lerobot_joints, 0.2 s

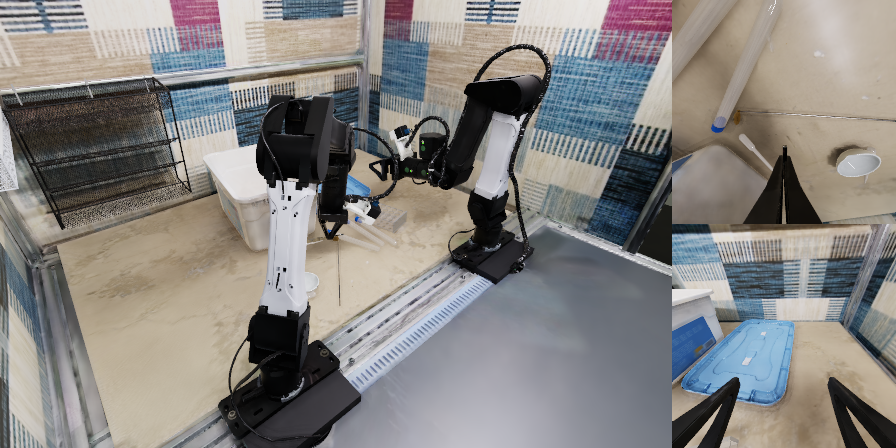R joints -2 88 12 68 -4 1, 367 -306 128, 99 3 -16, 3 -100 -2, 94. L joints -53 115 89 -64 -6 72, 238 12 68, 5 7 -100, -82 58 0, 2. Camera -327 460 564, 65 -54 -54, -64 -77 0
{"right_j1.pos": -2.4, "right_j2.pos": 88.0, "right_j3.pos": 11.7, "right_j4.pos": 68.2, "right_j5.pos": -4.1, "right_j6.pos": 0.8, "right_grip.pos": 100, "left_j1.pos": -52.9, "left_j2.pos": 115.5, "left_j3.pos": 89.5, "left_j4.pos": -64.3, "left_j5.pos": -5.8, "left_j6.pos": 71.7, "left_grip.pos": 3}

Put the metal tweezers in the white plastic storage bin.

{"right_j1.pos": -2.4, "right_j2.pos": 88.0, "right_j3.pos": 11.7, "right_j4.pos": 68.2, "right_j5.pos": -4.1, "right_j6.pos": 0.8, "right_grip.pos": 100, "left_j1.pos": -55.0, "left_j2.pos": 111.6, "left_j3.pos": 91.8, "left_j4.pos": -68.2, "left_j5.pos": -6.9, "left_j6.pos": 63.8, "left_grip.pos": 0}
